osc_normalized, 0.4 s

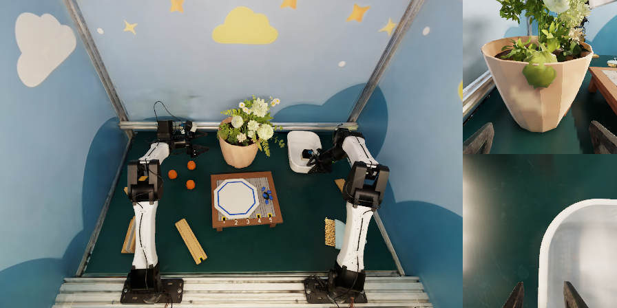R 485 -323 58, 10 49 -86, 99 -5 9, 41. L 572 162 141, 16 -98 -9, -99 -16 2, 92. Camera -125 58 890, 64 -1 -77, 0 -100 2

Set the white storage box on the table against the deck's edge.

[0.006, -0.002, 0.016, -0.007, -0.008, -0.001, 0.23, 0.000, 0.000, 0.000, 0.000, 0.000, 0.000, -1.00]
